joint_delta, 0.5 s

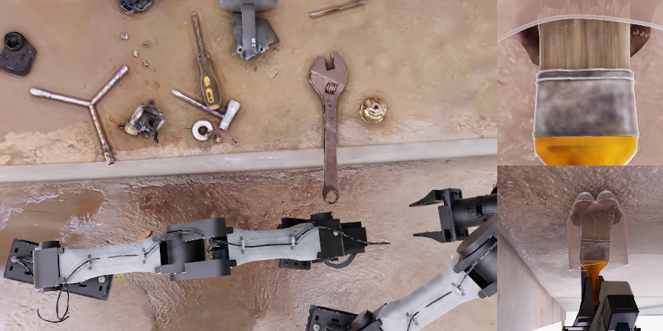R joints -34 135 81 -79 -27 27, 250 -376 207, -24 72 -66, -95 -31 0, 57. L joints -72 161 131 -75 -2 9, 146 -122 129, -4 26 -96, -99 -15 0, 19. Camera 74 -63 1467, 17 4 -99, 21 -98 0

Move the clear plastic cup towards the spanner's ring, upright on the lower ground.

R500500500500500500501 L499509518497502499533
